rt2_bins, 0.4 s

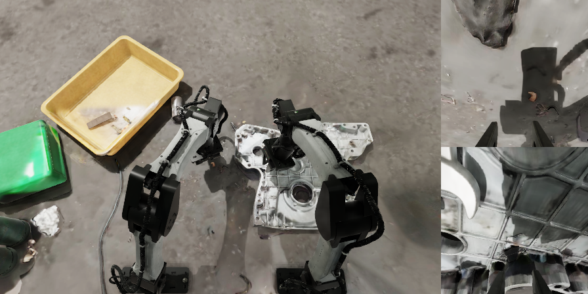R 335 -113 74, -18 26 -95, -94 -34 9, 26. L 363 89 64, -5 1 -100, 41 -91 -3, 32. Camera 63 36 885, 38 0 -92, 1 -100 0

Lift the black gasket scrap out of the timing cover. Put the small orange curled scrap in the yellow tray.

0 128 128 128 128 128 128 186 124 120 116 129 130 128 167
